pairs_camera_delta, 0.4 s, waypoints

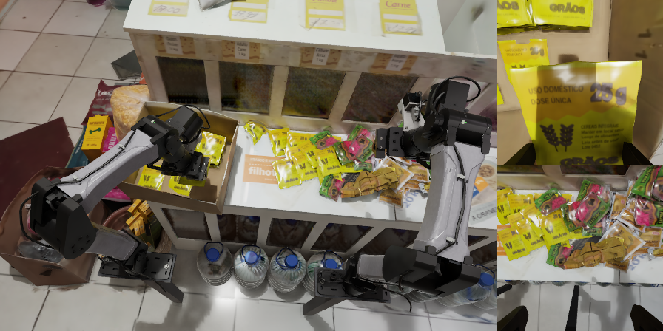R 360 -43 749, 1 7 100, 100 7 -1, 91. L -162 23 869, 14 38 91, 97 14 -21, 74. Camera 919, 2 -52 -85

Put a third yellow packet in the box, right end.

R: position x=+0 y=+0 z=+0 rotation rx=+0.1 ry=-0.1 rz=+0.0 grip=+1 | L: position x=+8 y=+28 z=+102 rotation rx=+5.7 ry=+2.9 rz=-0.7 grip=-6
